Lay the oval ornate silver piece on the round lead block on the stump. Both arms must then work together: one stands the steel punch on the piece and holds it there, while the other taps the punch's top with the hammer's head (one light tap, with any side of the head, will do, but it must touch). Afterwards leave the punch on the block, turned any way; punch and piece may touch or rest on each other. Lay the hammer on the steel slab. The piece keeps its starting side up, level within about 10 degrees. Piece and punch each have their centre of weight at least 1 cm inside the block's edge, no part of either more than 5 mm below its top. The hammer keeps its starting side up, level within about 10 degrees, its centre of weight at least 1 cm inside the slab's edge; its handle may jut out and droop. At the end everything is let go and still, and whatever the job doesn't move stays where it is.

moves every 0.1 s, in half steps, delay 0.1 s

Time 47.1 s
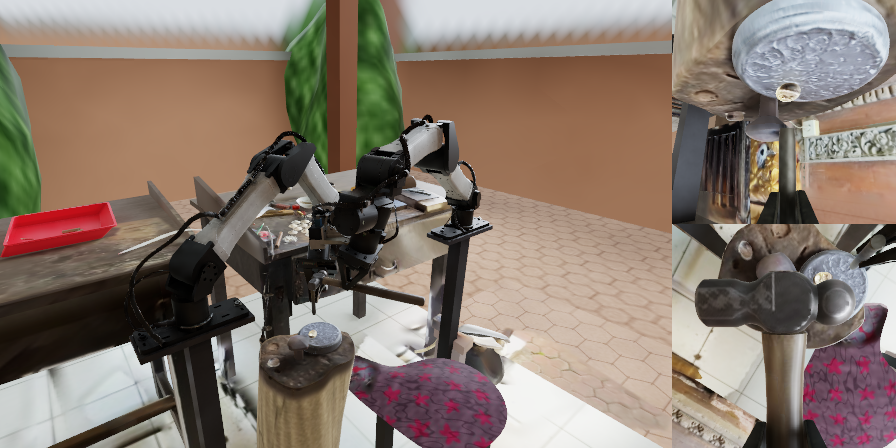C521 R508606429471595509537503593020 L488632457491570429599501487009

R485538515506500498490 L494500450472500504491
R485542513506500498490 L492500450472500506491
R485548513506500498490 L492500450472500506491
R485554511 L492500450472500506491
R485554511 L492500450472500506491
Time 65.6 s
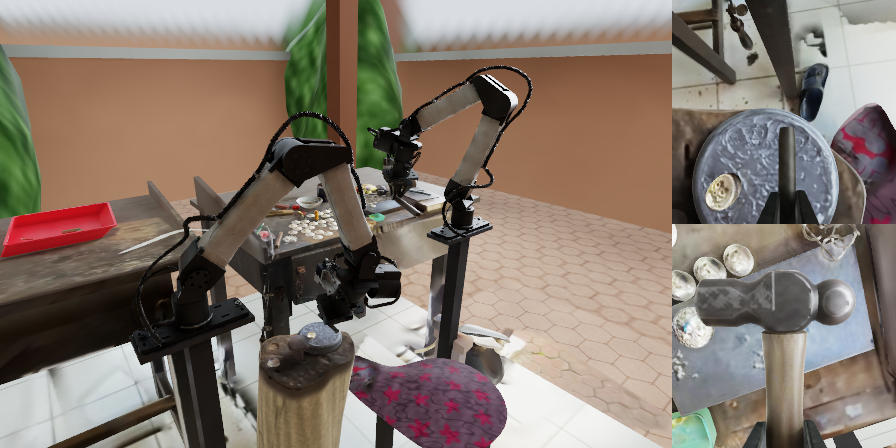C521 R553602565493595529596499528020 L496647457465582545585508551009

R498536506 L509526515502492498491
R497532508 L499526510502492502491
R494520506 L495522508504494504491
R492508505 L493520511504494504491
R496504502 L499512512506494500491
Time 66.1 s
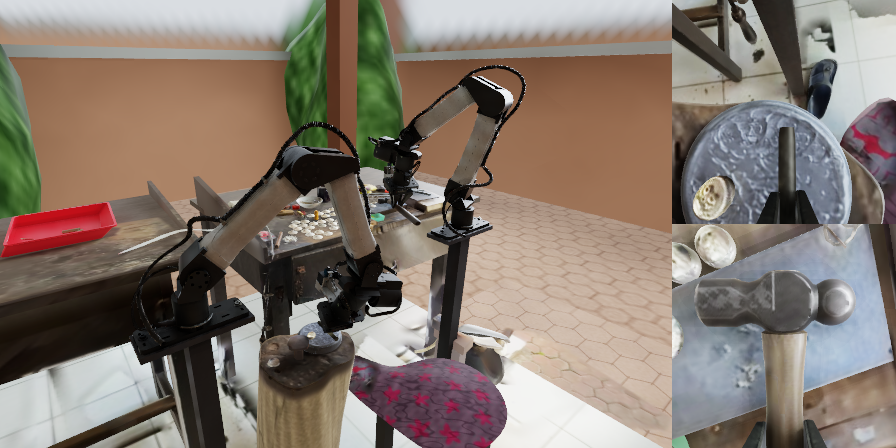C521 R553608566492595529596499527020 L496651456462582543585512551009

L499512512506494500491
R500502498500498500522 L501512512506494498515
R502502498500498498522 L501512512506494498515
R502502498498498498518 L501512512506494498512
R506504496 L507512514506494494500
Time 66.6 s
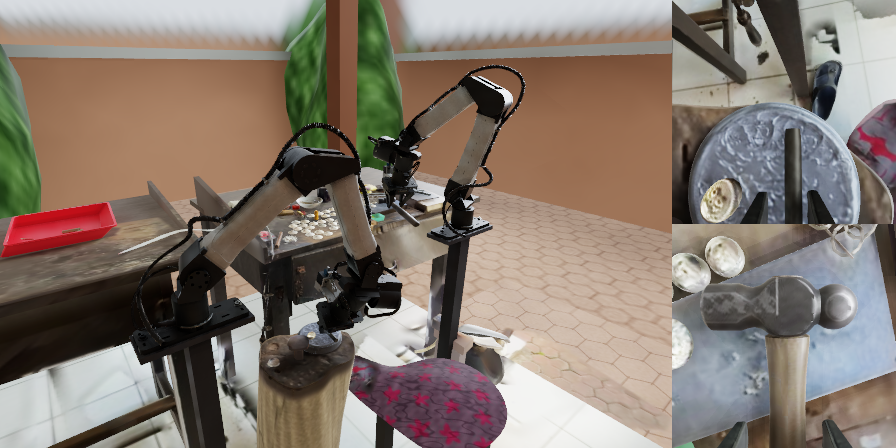C521 R552608566491595530596500527041 L495651456460581543585515551023

R508504495 L507512514508494493500
R506504494 L509512513506494494500
R506480494 L509488513506494494500
R505456492 L511464515506496496500
R505424492 L513430515506496496500
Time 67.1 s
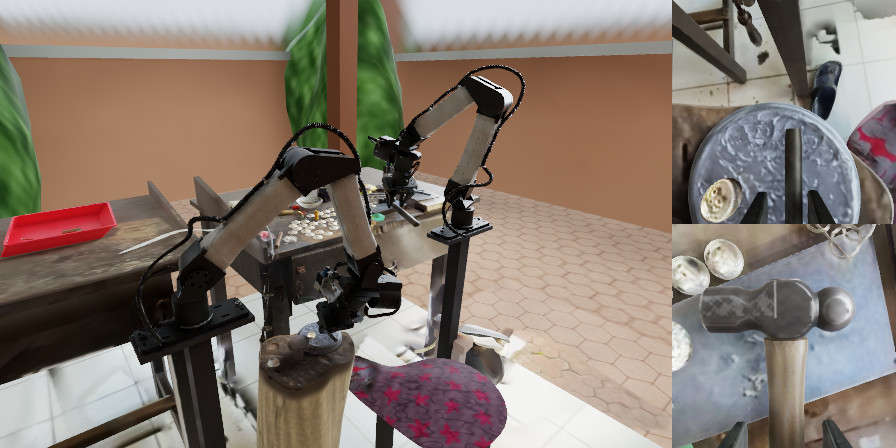C521 R552607567491595530596500527041 L494651456460581543584514552023

R505398492 L515398517506496496500
R511398487498498496500 L522376521507496491500
R521412480493496492500 L522372522509496491500
R528448476491498489500 L513406519508496493500
R528472476491498487500 L507440516506496498500
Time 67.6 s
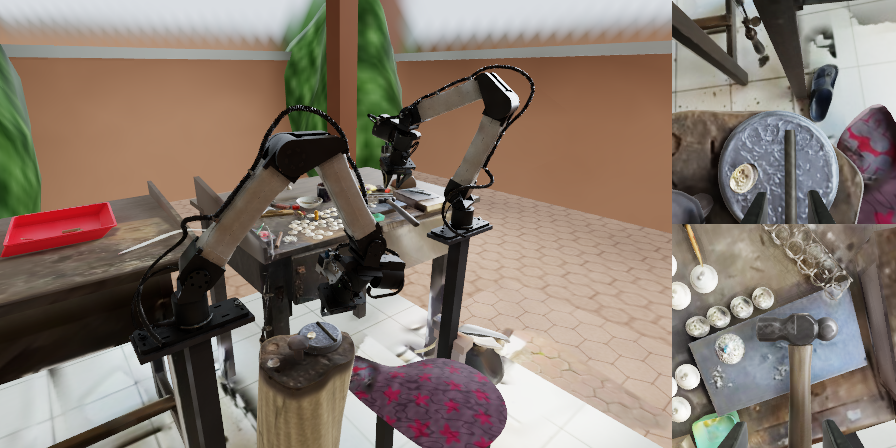C521 R549590569487594533596503527041 L496637457461582543584513552023

R524488478491498489500 L503462516506496498500
R519490483493498492500 L507468518508496495500
R513488487496498494500 L513470519508496493500
R511486487 L513470519507496491500
R511486487 L515470519507496491500
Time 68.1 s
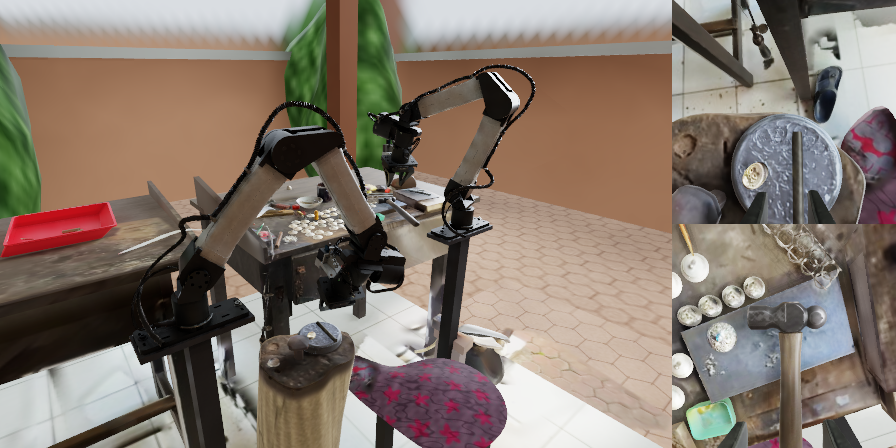C521 R551590567490595531596501527041 L495636456459581542584516552023

R511486487 L515470519507496491500
R509486489 L515470519507496491500
R509486489 L515470519507496491500
R509488491 L515470519507496491500
R509490491 L515472517507496491500
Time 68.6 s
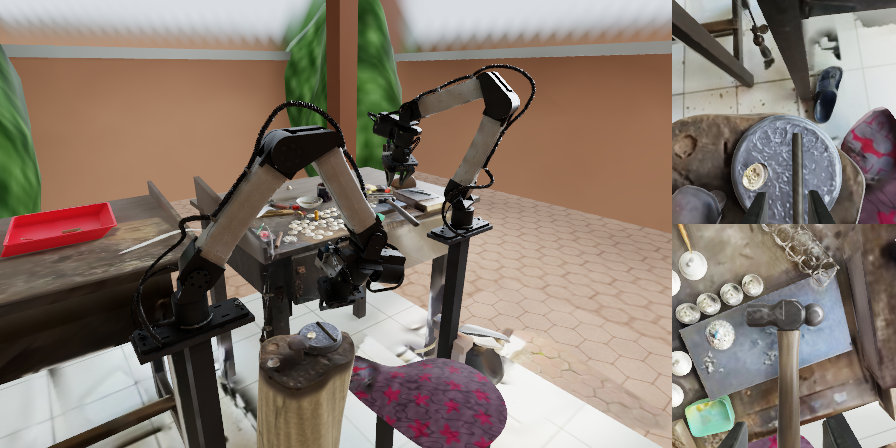C521 R551589567491595530596500527041 L495635457459581541584515553023

R507490491 L513476511508498493500
R505490492 L507486508506500498500
R505490492 L500494504
R507490491 L500494504
R507490491 L500494504
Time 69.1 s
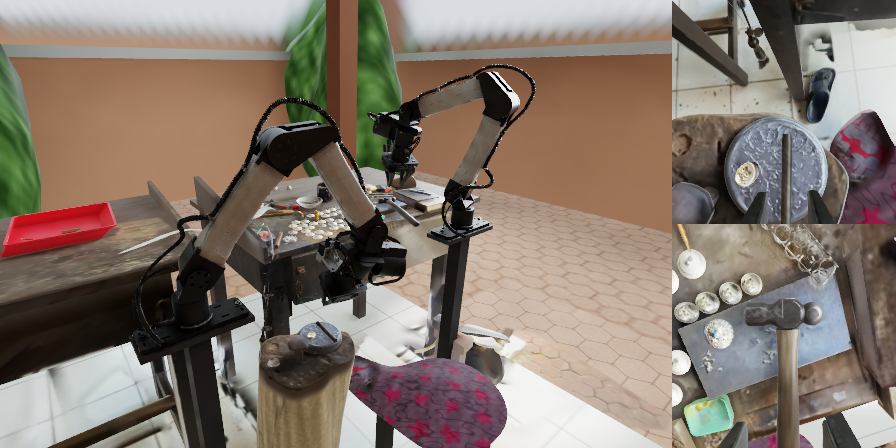C521 R551589567491595530596500527041 L497633458461582542583512554023

R507490491 L500494504
R507490491 L502496504
R507490491 L502496504
R507490491 L502496506
R506490494 L502496506
R504492496 L502496504
R502496498 L502496504
L502496504
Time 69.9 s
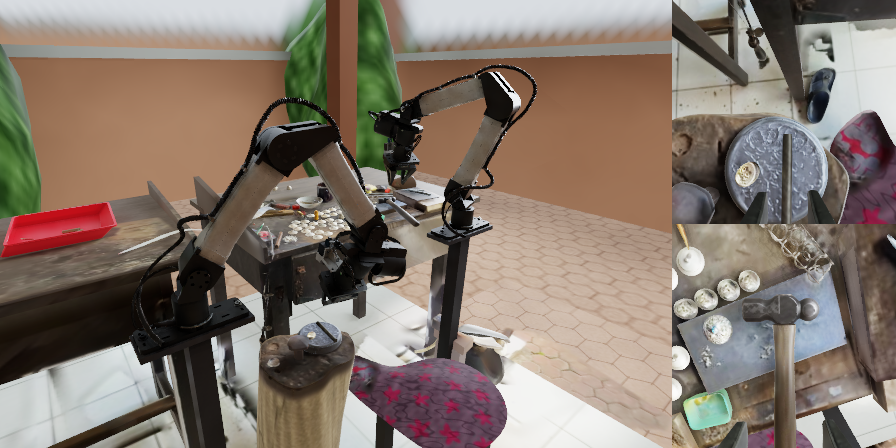C521 R552588566492595530596500527041 L497633458461582542583512554023

L502496506
L502494506
L502496504
L502496504
L502496504
L502496504
L502496506
L502496504
L502496504
L502498502
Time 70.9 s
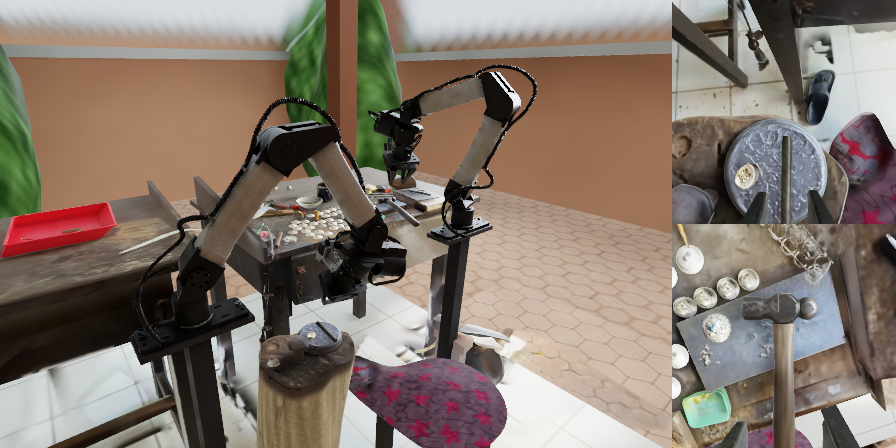C521 R552588566492595529596499528041 L497632458461581543583512554023

hold
hold
hold
hold
hold
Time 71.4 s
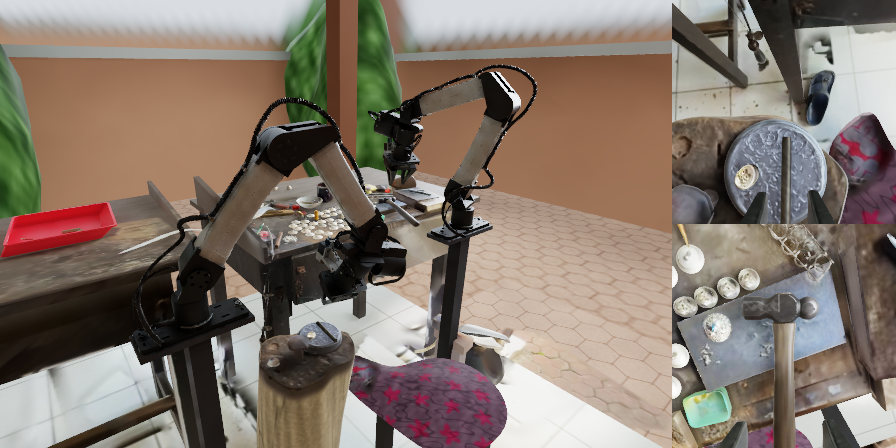C521 R552588566492595529596499528041 L497632458461581543583512554023

done
